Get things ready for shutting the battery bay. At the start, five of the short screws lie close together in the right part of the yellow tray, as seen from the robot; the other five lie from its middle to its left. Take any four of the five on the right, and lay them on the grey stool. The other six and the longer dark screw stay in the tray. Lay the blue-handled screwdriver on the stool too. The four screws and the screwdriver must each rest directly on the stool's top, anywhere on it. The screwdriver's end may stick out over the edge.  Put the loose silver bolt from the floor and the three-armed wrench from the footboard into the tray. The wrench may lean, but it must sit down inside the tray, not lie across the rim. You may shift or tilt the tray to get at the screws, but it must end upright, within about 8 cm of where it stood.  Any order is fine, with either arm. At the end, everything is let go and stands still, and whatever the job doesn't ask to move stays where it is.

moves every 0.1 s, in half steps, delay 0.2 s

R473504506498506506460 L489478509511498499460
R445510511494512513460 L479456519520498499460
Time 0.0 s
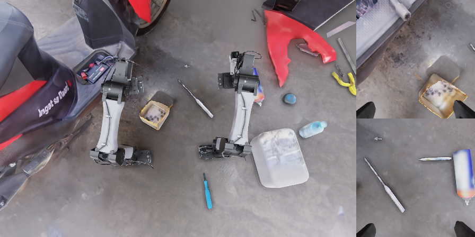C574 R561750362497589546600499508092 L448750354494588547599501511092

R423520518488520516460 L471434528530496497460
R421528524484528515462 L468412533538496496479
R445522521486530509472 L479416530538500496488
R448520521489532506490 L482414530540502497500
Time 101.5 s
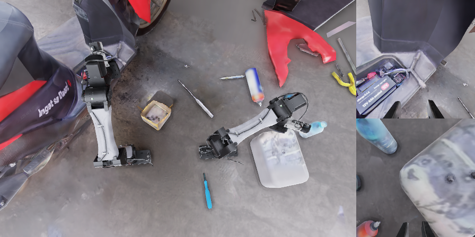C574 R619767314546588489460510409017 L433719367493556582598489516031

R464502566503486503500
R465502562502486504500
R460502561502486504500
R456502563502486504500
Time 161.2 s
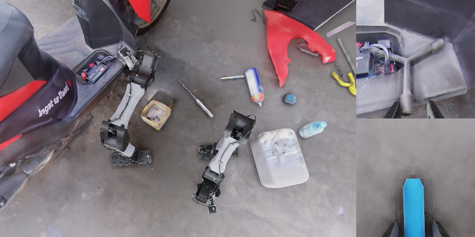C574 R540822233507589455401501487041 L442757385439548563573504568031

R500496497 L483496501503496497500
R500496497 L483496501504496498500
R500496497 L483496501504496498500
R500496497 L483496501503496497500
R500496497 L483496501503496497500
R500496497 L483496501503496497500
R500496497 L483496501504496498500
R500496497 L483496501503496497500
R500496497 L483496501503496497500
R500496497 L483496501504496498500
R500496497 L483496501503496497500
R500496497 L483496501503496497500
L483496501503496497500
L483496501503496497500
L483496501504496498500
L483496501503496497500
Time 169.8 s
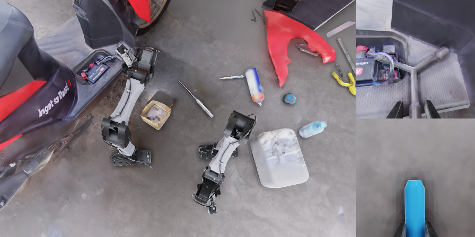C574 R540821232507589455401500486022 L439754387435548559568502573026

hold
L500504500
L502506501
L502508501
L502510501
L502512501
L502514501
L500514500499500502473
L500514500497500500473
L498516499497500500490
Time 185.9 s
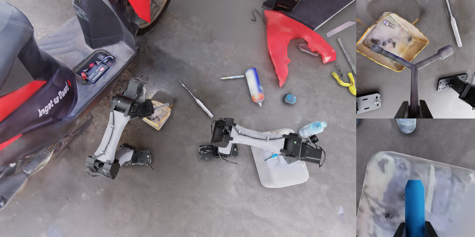C574 R624768283539591516538501407022 L472768328539591513591460513014

R527504460502510491490
R526504464502508491490
R523506467502508491490
R523506464502508494490
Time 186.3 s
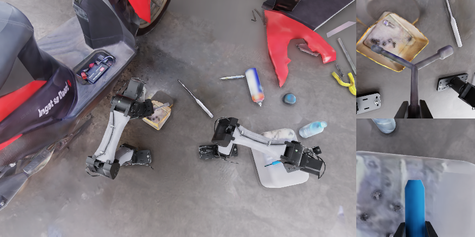C574 R625769275541590513529500404022 L472768328539591513591460514014

R523508467502508494490
R525506471502506494490
R525502471502506491490
R523502470502508491490
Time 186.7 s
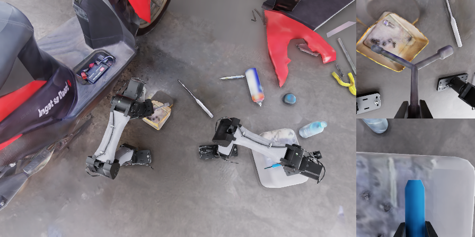C574 R626770272541591511525500403022 L472768328539591513591460514014

R523502470501508493490
R522502477502506494490
R521502481502504494490
R520500483502502494490
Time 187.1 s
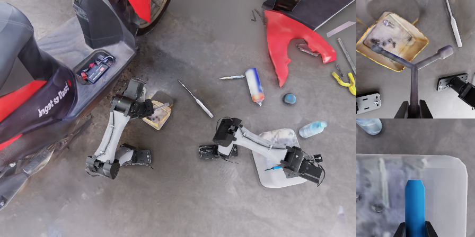C574 R626771269542590509522500402022 L472768328539591513591460514014

R520498486501502493490
R520498486501502493490
R520498486501502493490
R518498489501502493490
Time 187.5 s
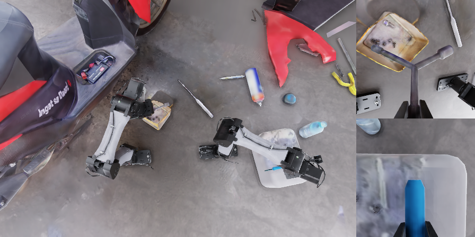C574 R626771269542590509522500402022 L472768328539591513591460514014

R514496493502500494490
R508496499
R504496501
R503496503
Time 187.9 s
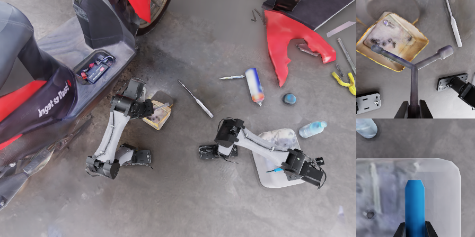C574 R628771267544589509520500402022 L472768328539591513591460514014

hold
hold
hold
R500506500 L497518497
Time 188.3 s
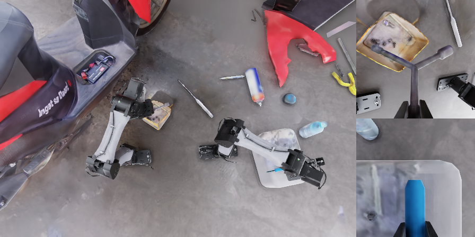C574 R628771267544589510521501402022 L472768328539591513591460514014

R500514500 L495536496497498500490
R500522500 L492554493
R499530502 L490558494
R495532503 L490556496504496498490
R495528503 L489554501505496497490
R495522503 L489558504503498497490
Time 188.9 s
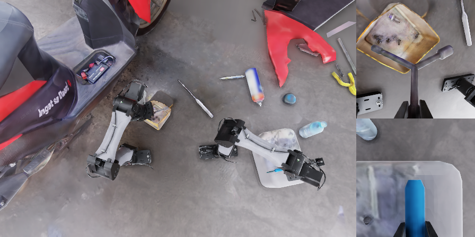C574 R629774267545589510521501402022 L471777326537592509591462517014

R495518503 L486562507
R495512503 L496560507502502501490
R493512502 L506558508500504506490
R492508503 L512546510498504514490
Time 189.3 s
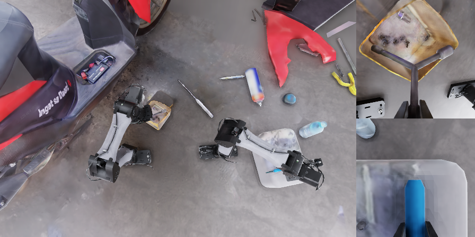C574 R629776267544589510521501402022 L468787326536593507591463521014

R492508503 L514544512495502524490
R490506505500500500519 L511542512492500530490
R490506505500500500519 L506536511492496533490
R490502505500500500516 L505526515494494534490
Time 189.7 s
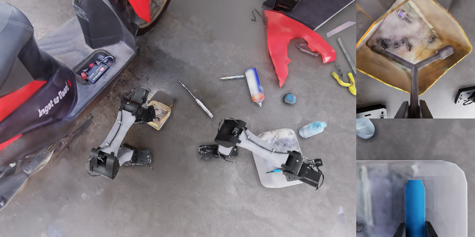C574 R630777267545589510521501402023 L471794327528596503594472518014

R493498502 L508518518495494536490
R496498502 L510514516495494536490
R496502502 L508514509494494537490
R497482500 L497508503496494529490
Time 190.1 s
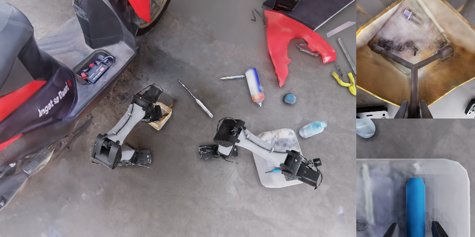C574 R629777267545589510521500402040 L475798329513599498598487518014

R497460500 L487502497497494521490
R494436500 L478498492498494514514
R490422502 L477496490497496513512
R479428509502500507500 L478496489497498513511
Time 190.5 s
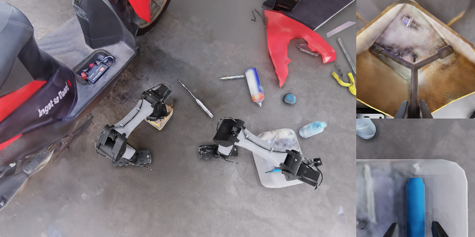C574 R630772267547588509521498402040 L478800331506600498598495519015

R470438513505500512500 L479496487495498512500
R463450515508500515500 L481498486495500509500
R463454515507500517500 L485500487496500507500
R467478514507500517500 L491474492
